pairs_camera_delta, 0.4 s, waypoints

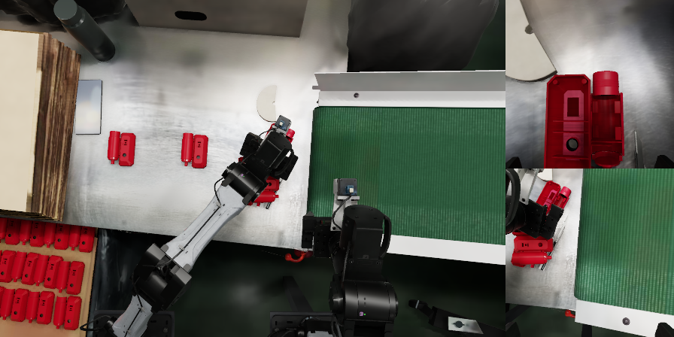R 160 94 771, 2 -36 93, 100 1 -2, 94. L 55 -53 1035, 28 -37 89, 88 46 -8, 91. Camera 1083, -1 -12 -99

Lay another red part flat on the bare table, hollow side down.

R: position x=+0 y=-1 z=+0 rotation rx=-0.6 ry=-0.4 rz=+0.2 grip=+1 | L: position x=+2 y=-1 z=+40 rotation rx=-1.3 ry=-2.0 rz=+0.3 grip=-1
